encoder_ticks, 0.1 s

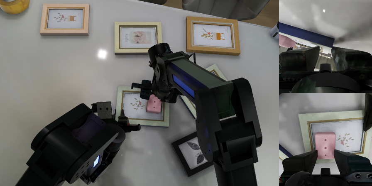R joints 16 151 104 -39 -5 23, 439 -90 31, 1 10 -99, 9 99 10, 35. L joints -41 156 54 68 -22 -35, 393 25 16, 82 -17 -55, 1 96 -29, 24. Camera 153 -13 846, 35 -3 -94, 2 -100 4
2229,3768,3227,1601,1993,2314,35,1585,3825,2665,2818,1801,1654,24

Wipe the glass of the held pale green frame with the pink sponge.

2262,3791,3268,1571,2006,2342,24,1589,3825,2665,2810,1787,1651,0
